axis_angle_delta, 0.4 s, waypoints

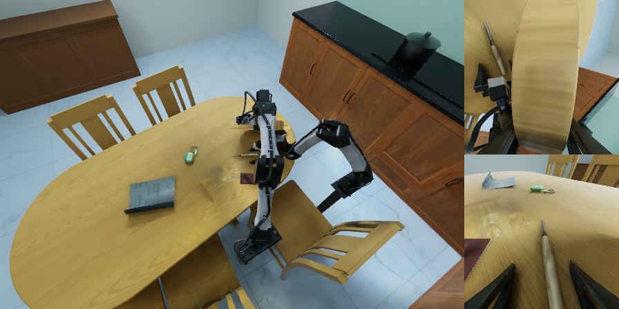R 414 84 13, 49 78 -39, 85 -53 0, 79. L 450 38 231, 40 -28 -87, 75 -45 49, 52. Camera -84 501 1007, 48 -27 -84, -49 -87 0

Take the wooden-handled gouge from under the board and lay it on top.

right position: -0.1 0.0 -0.2; rotation: -0.27 0.50 0.83 0.8; gripper: 3.7
left position: 1.2 -0.1 1.6; rotation: -0.13 -0.91 0.40 5.0; gripper: 4.8
